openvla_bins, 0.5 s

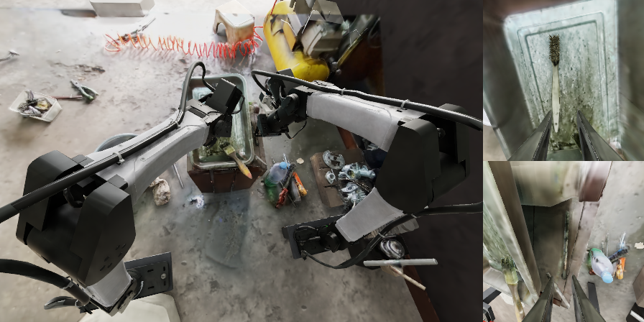R 66 -97 627, -41 23 88, 89 -12 44, 23. L -89 -120 595, -11 -19 97, 99 7 13, 34. Camera 598, 10 -34 -94

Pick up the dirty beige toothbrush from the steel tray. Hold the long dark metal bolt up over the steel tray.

125 133 137 127 128 128 60 127 134 135 127 129 128 92
